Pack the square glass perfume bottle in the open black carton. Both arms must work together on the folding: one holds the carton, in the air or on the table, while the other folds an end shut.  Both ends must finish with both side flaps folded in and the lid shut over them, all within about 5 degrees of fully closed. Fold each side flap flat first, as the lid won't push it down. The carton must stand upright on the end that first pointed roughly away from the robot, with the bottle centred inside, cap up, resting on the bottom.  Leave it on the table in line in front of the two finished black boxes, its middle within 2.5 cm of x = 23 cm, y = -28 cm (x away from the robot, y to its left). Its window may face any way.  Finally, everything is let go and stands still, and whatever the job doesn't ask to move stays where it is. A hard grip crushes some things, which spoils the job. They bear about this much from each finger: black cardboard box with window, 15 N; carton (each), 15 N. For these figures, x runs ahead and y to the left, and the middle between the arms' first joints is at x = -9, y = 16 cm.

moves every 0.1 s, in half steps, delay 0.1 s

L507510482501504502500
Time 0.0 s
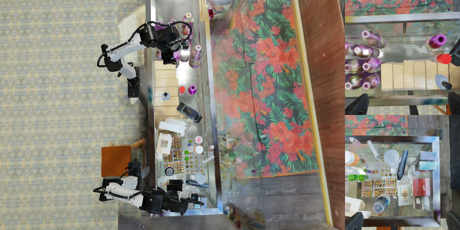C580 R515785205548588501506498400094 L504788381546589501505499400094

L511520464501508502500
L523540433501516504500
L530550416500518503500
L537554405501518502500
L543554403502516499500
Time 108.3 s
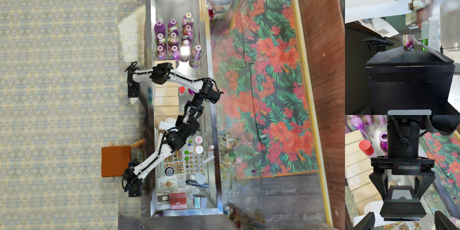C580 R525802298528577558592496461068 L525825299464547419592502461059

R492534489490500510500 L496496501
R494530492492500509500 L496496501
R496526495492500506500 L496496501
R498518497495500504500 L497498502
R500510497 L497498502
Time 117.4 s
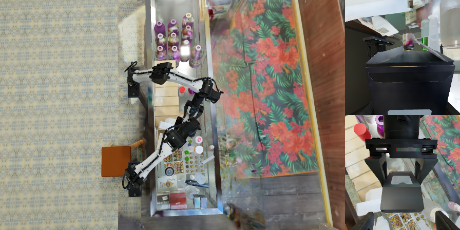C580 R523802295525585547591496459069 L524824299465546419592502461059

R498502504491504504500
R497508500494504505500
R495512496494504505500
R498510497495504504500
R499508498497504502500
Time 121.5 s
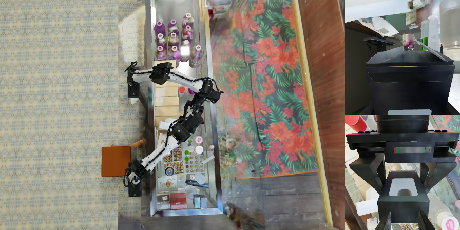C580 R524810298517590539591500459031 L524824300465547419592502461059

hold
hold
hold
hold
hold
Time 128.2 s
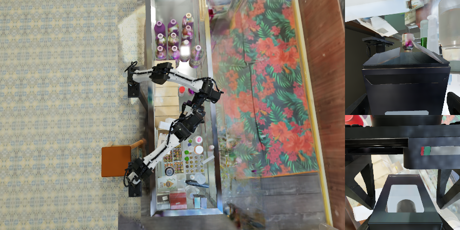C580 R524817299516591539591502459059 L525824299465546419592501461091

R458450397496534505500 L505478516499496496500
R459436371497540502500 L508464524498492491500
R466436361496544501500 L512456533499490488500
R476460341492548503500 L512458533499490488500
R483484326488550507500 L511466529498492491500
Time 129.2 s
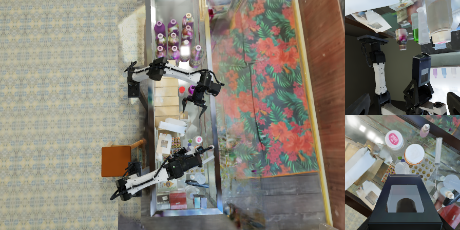C580 R522807246525594524554507416059 L527816304473547416594493466091

R477504325487536510500 L502500506
R475506329488534511500 L501500504
R473504333490532513500
R477502338490532513500
R485500339490532513500
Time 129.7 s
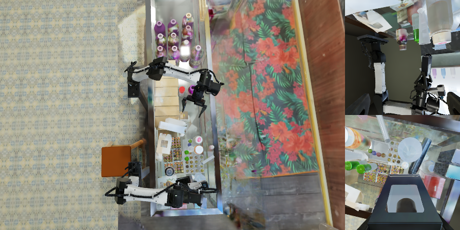C580 R522807209526596511523505403059 L527816305474547416594494467091

R494530365490524517500
R497558388491518522500
R499590431492506526500
R506606461493500525500
R509606478493496520500
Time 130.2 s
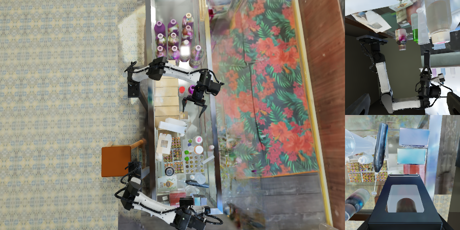C580 R523815185516599505504504400059 L527816305474547416594493467091

R510602483492496516500
R512586489491496512500
R511574492492496509500
R506550495494496505500
R499532496494498502500
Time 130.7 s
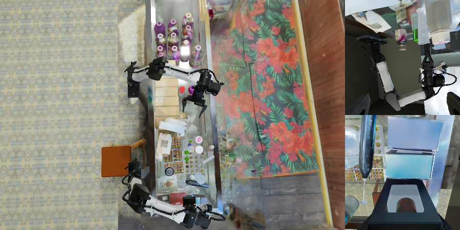C580 R526831184507600505505504400059 L527816305474547416594493467091

R494518495494498502500
R490514497495498504500
R488514497495498506500
R486514498495498506500
R487512500496498505500
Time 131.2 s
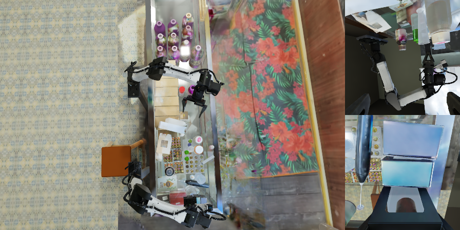C580 R527833183507600504505503400059 L527816305474547416594493467091

R491508502
hold
hold
hold
hold
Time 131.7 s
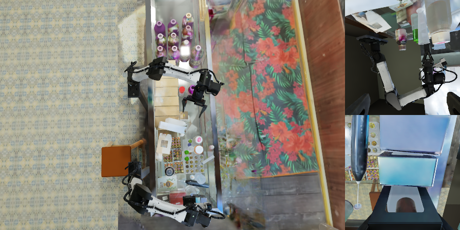C580 R526834183505600502506502400059 L527816305474547416594493467091

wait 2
R500512500500502497500
R502524499499506496500
R503532498499508496500
R508524497498508494500
R514510495498508491500
R512508496498508491500
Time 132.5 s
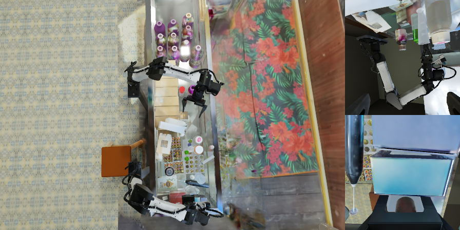C580 R525841183505600502505502400059 L527816305474547416594493467091

R509508496498506494500
R508506497499506496500
R506506498499506496500
R506510498499506496500
R504508499500506497500
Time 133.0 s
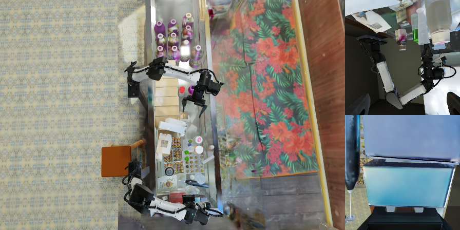C580 R526843183506600502504501400059 L527816305474547416594493467091

R504508499
R504510499
R504510499
R503506500
R503506500
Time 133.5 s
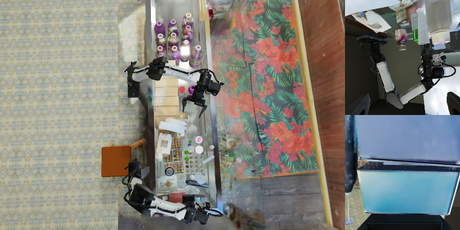C580 R526844183507600502504501400059 L527816305474547416594493467091

R503506500
R503506500
R503506500
R502506499
R502504499
R502504499
R502504499
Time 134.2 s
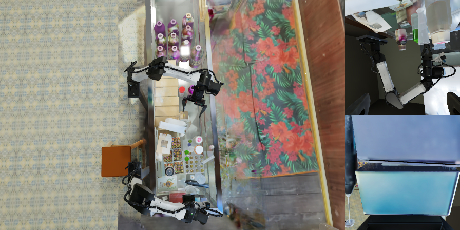C580 R526844183507600501502501400059 L527816305474547416594493467091

R502504499
R502504499
R502504499
R502506499
R500510497
R502512499
R502514499
R502514499
R502514499
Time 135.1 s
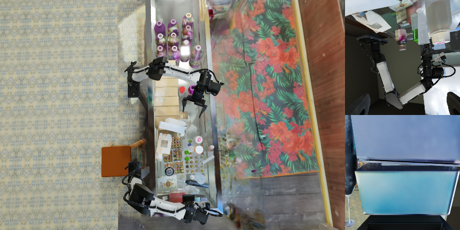C580 R526844183508600501502501400059 L527816305474547416594493467091

R502514499
R502514499
R502514499
R502514499
R502514499
R500514497
R502514499
R502514499
R502514499
R502514499
R503514498
R502514499
R502514499
R502508499
R502502499
R502502499500500503521
R502502499500500503521
R499502498500498503512
R496504501
R494504502
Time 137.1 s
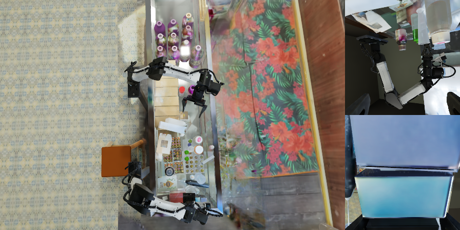C580 R527844183510600500501500400079 L527816305474547416594493467091

R494502502502498506500
R496482501499498498500
R500460500496498491500
R502434499494500485500
R500410497493500480500
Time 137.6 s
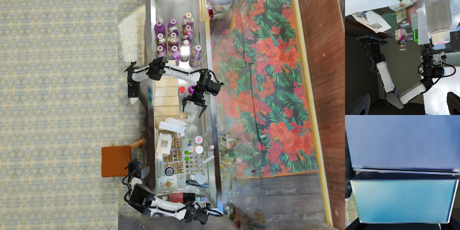C580 R527845183509600501501501400079 L527816305474547416594493467091

R496382498494500482500
R490364500495498486500
R486376501497498492500
R475398503
R470434507
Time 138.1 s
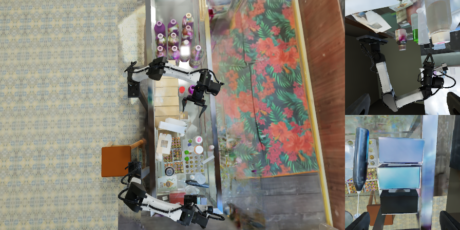C580 R529828182518598497501497400079 L527816305474547416594493467091

R470456507
R476468505
R482468503
R486466501
R488466501
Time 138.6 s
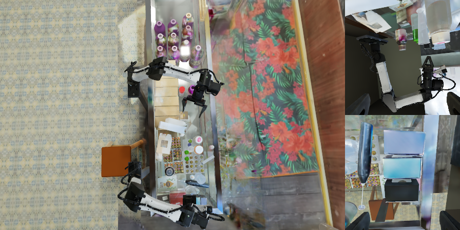C580 R527825183515599498502498400079 L527816305474547416594493467091

R492468499498500494500
R496476498498500494500
R496488498
hold
R502504499
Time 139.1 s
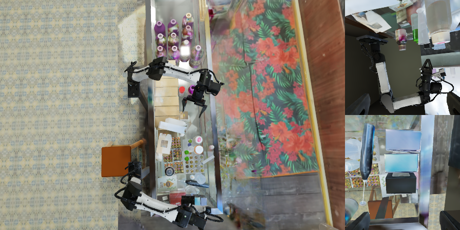C580 R525821182518598497502497400079 L527816305474547416594493467091

R503504500
R503504500
R503504500
R503504500
R503504500
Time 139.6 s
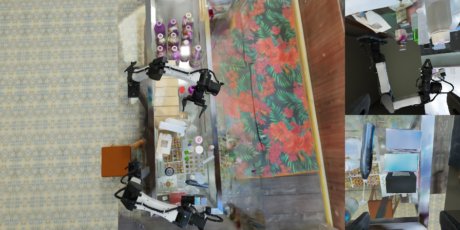C580 R525821182518598497502497400079 L527816305474547416594493467091

R503502500
R503504500
R503504500
hold
hold
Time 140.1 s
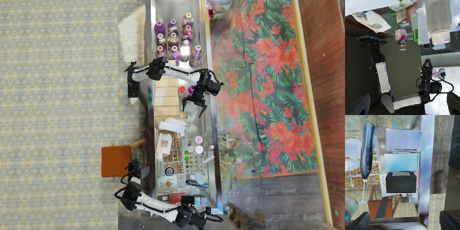C580 R525821182518598497502497400079 L527816305474547416594493467091

hold
hold
hold
hold
hold
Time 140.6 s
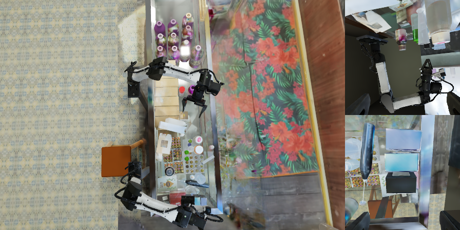C580 R525821182518598497502497400079 L527816305474547416594493467091

done
